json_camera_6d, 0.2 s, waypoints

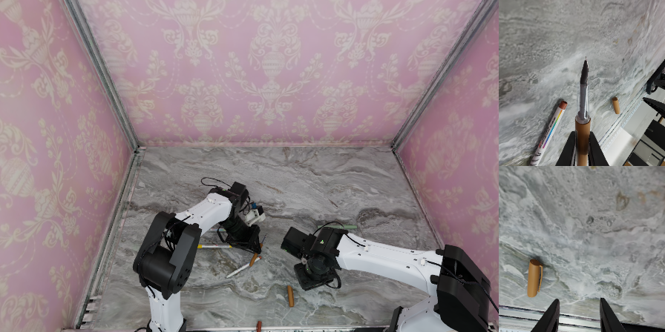R 179 339 800, 1 65 76, 95 -24 19, 36. L 22 265 856, 54 73 43, 72 -13 -68, 10. Camera 891, 2 -63 -78
{"right": {"position": [0.179, 0.339, 0.800], "rotation": [-0.301, -0.722, 0.623, 0.954, -0.235, 0.188], "gripper": 0.036}, "left": {"position": [0.022, 0.265, 0.856], "rotation": [0.437, -0.672, 0.598, 0.723, -0.134, -0.678], "gripper": 0.010}}

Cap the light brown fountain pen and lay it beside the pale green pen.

{"right": {"position": [0.155, 0.349, 0.785], "rotation": [-0.078, -0.773, 0.629, 0.997, -0.051, 0.061], "gripper": 0.037}, "left": {"position": [0.036, 0.262, 0.844], "rotation": [0.513, -0.662, 0.547, 0.561, -0.224, -0.797], "gripper": 0.003}}
